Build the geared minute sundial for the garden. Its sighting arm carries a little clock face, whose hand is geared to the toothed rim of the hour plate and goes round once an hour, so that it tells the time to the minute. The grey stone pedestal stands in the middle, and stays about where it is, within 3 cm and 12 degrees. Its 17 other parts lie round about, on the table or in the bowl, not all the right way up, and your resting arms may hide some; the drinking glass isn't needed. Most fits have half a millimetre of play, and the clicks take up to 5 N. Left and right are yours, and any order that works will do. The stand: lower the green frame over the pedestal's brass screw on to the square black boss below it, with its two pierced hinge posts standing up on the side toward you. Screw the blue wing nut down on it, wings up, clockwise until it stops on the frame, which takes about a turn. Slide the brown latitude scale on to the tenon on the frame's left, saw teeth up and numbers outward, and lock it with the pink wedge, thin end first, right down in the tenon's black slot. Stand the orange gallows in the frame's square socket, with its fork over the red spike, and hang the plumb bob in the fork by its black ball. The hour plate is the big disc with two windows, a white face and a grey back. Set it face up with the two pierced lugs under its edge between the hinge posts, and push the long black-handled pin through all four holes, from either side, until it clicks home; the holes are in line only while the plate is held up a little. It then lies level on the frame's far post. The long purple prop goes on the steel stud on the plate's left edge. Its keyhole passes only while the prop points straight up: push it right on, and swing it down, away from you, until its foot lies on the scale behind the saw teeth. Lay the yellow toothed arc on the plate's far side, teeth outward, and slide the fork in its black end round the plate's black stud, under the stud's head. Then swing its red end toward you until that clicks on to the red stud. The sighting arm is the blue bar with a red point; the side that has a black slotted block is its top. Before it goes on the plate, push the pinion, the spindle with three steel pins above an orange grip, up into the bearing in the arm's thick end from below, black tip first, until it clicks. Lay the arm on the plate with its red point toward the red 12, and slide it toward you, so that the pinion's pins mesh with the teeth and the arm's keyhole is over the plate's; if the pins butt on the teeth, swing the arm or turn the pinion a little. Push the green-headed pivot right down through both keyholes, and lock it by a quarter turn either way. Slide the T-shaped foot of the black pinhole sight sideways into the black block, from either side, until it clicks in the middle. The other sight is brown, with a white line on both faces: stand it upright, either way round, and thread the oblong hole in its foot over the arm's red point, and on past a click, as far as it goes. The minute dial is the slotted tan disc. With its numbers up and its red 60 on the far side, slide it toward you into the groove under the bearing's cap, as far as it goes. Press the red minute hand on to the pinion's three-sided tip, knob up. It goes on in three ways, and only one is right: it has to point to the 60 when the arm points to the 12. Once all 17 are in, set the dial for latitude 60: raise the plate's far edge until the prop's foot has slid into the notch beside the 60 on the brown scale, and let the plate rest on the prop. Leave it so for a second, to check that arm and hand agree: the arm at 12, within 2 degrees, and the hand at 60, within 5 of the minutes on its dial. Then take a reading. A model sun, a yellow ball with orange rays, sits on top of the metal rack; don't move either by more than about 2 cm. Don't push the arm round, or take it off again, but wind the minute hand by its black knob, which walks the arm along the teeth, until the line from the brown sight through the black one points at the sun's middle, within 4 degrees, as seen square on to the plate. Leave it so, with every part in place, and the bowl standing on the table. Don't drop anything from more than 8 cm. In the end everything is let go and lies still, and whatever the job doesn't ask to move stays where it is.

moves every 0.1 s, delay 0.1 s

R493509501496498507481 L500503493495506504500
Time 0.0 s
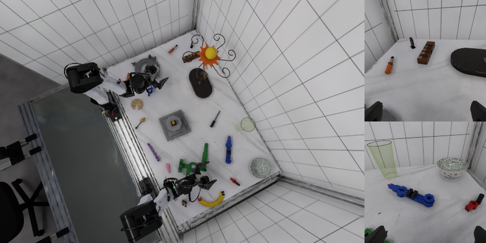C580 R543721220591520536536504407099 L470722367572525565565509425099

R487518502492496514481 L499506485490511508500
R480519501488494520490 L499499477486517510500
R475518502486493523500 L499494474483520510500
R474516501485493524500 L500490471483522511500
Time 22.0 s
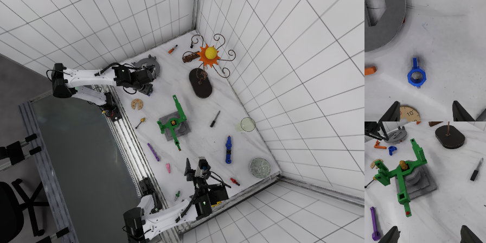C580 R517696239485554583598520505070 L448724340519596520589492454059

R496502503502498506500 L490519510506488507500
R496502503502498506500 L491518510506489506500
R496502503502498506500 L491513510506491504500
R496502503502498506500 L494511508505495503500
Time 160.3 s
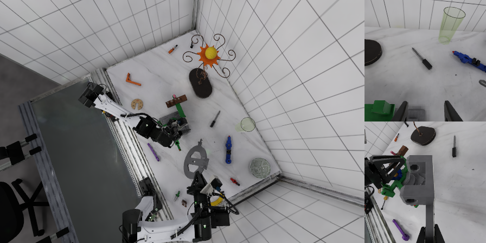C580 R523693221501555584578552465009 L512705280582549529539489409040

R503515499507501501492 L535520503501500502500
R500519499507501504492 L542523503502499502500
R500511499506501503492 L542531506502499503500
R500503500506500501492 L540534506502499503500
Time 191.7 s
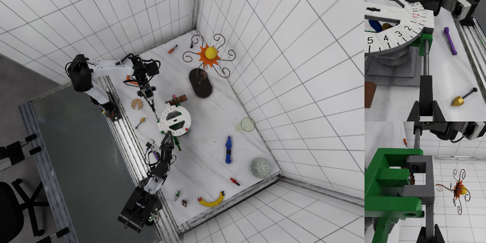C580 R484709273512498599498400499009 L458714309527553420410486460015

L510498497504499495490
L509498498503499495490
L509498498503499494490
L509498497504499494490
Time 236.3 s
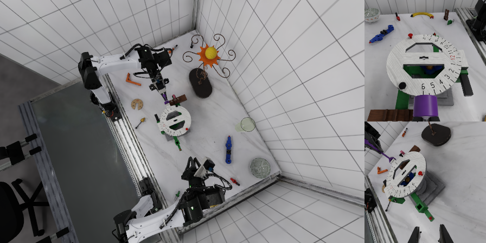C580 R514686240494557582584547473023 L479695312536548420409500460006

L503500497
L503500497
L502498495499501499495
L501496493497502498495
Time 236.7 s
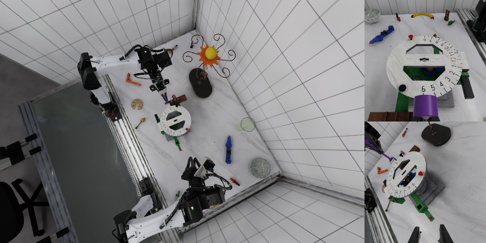C580 R514686240494557582584547473023 L480695311536548420409500459006

L501496493497502498495
L501494491496502498495
L501492489495503497495
L501491488494503497495
L501489486493504497495
L501487484492504496495
L500500500500500500495
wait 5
L499498498499500500495
L498497496497501501495
L499497496495501506495
L501497498494501510495
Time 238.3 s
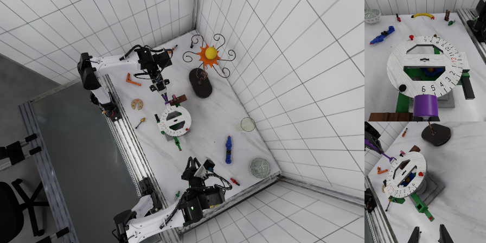C580 R514686240494557582584547473023 L480694311536548420409501459006

L503498499493501512495
L505501500492501513495
L504503501494501512495
L503503503495501510495
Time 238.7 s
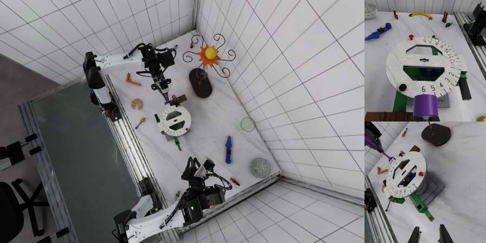C580 R514686240494557582584547473023 L481694312531548418409489459006

L502502503496501507495
L502504504498500506495
L503505506498500505495
L505506508499499506495
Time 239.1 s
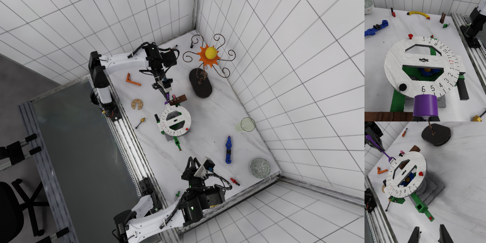C580 R514686240494557582584547473023 L482694312528548417410484460006

L504506507499499505495
L503506506500500503495
L503506506
L503506506
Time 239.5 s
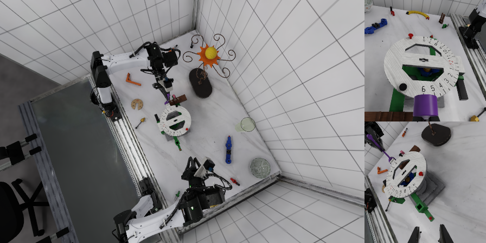C580 R514686240494557582584547473023 L482694312527548416410482461006

L503506506
L503506506
L503506506
L502505505
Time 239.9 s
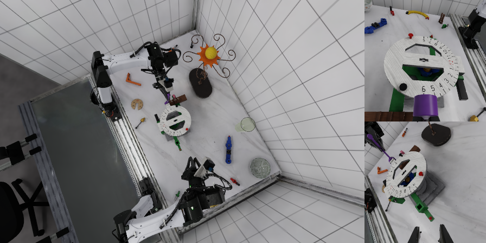C580 R514686240494557582584547473023 L483695313526548416410480461006

L501505505
L501503504
L501502504
L501502504
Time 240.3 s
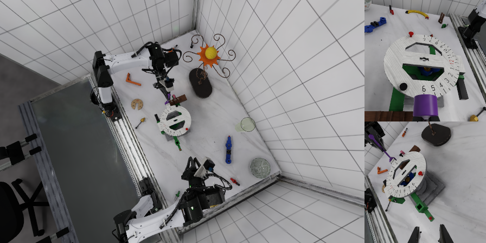C580 R514686240494557582584547473023 L483695313526548416410480461006

L501503504
L501503504
L501503504
L501503504
L501503504
L501503504
L501503504
L501503503
L501502503
L501502503
L501502503
L501502503
L501502503
L501502503
L503499496498496503515
L505497490495493507515
L507498491492489512512
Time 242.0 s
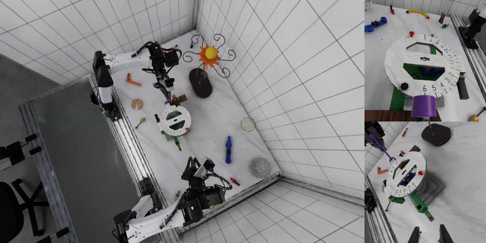C580 R514686240494557582584547473023 L484697314528548417413477457020

L505497490490486516500
L505493491489484517500
L504490490488484517500
L505488490487484516500
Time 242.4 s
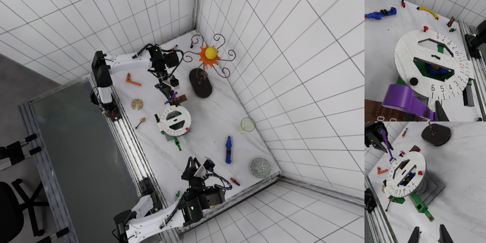C580 R514686240494557582584547473023 L486700315532548418424461448020

L505489491487484516500
L506491491486483516500
L506491491486483515500
L506491491485484515500
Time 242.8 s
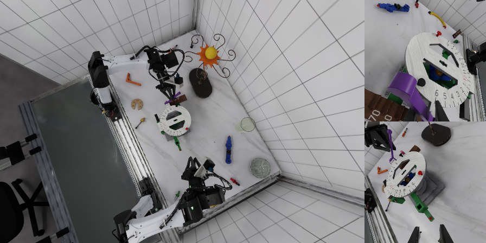C580 R514686240494557582584547473023 L488702315539546420446442439020

L507491492485484514500
L507491491485484513500
L505493491485484512500
L505493491486484512500
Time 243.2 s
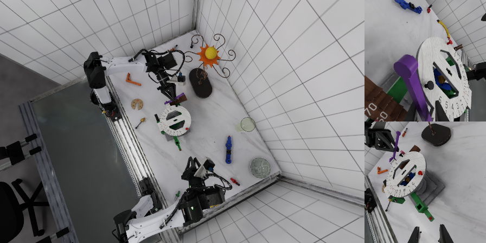C580 R514686240494557582584547473023 L490705316545544422465429439020

L506494492486484511500
L506494492486484511500
L505495492486484511500
L504494492486484510500
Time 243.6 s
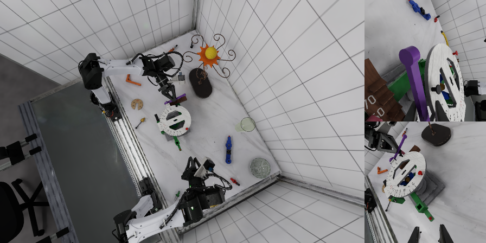C580 R514686240494557582584547473023 L490708316552541425487417445020

L504494493486483510500
L503493492485483510500
L503493492485484509500
L502492492484484509500
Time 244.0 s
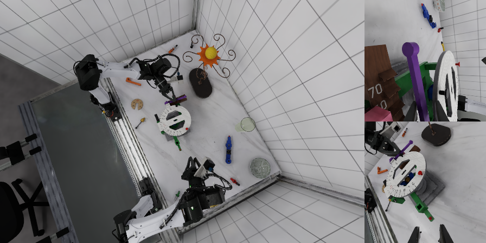C580 R514686240494557582584547473023 L490711316559539429508410458020

L502492492484485509500
L501492492483485509500
L500492492483485508500
L499494492485488508500
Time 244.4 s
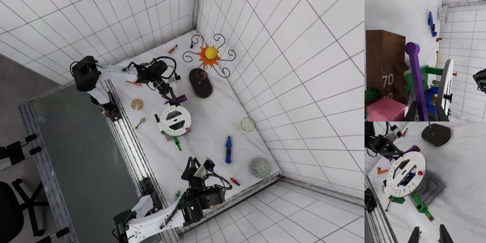C580 R514686240494557582584547473023 L489712316566535434525406475020

L498498492487490508500
L500497493489492506500
L499496492492493504500
L499495492493495503500
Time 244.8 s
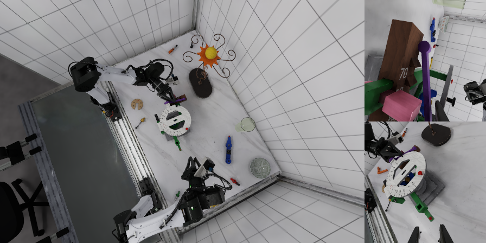C580 R514686240494557582584547473023 L488715317569534436537408491020

L499495491494496503500
L499493491497498501500
L499493491
L498493490
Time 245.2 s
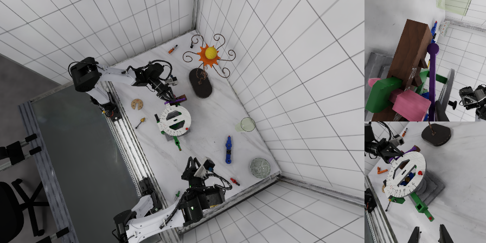C580 R514686240494557582584547473023 L489716317570534437541409496020

L498493490
L498493490
L498493490
L498492490
